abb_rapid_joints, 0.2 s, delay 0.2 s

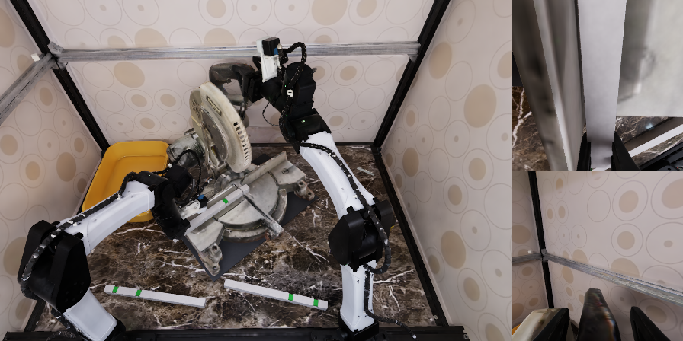R joints 21 115 122 3 -17 3, 541 -47 496, 78 61 17, 62 -79 -1, 58. L joints -26 97 75 -67 0 24, 279 169 110, 2 -2 -100, -76 -65 0, 20. Camera -129 -65 882, 64 0 -77, -1 -100 -1
T_ROB_R: MoveAbsJ [21.4,114.6,122.3,2.6,-16.8,3.1], vmax, fine, tool0;
T_ROB_R: g_MoveTo 57.5;
T_ROB_L: MoveAbsJ [-25.7,97.3,75.4,-66.5,-0.1,23.7], vmax, fine, tool0;
T_ROB_L: g_MoveTo 19.8;

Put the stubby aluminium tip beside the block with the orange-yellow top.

T_ROB_R: MoveAbsJ [20.3,109.3,110.9,5.6,-20.1,2.7], vmax, fine, tool0;
T_ROB_R: g_MoveTo 57.9;
T_ROB_L: MoveAbsJ [-25.8,97.7,75.9,-67.7,-0.8,23.1], vmax, fine, tool0;
T_ROB_L: g_MoveTo 0.0;
